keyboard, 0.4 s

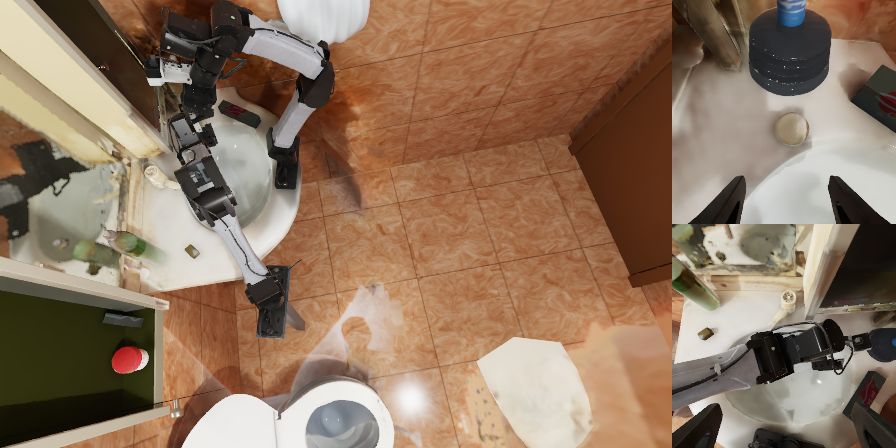R -355 711 581, -58 81 -11, -18 1 98, 92. L -461 1018 715, -23 62 75, 96 0 29, 62. Camera 1058, 0 94 35, 100 0 0

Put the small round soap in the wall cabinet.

R> x1 L> f1 z2
